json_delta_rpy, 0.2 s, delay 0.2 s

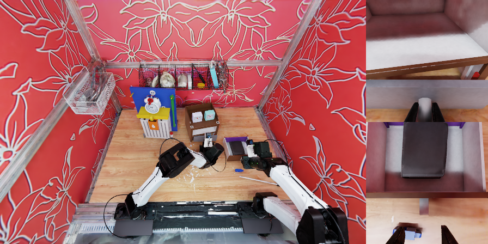R 233 -294 78, 50 3 -87, 5 -100 0, 42. L 405 -85 31, 94 2 -33, 2 -100 0, 14. Camera -153 63 862, 66 0 -75, -1 -100 -1

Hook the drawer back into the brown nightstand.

{"left": {"position": {"x": 0.9, "y": 2.0, "z": 0.0}, "grip": 0.00}}
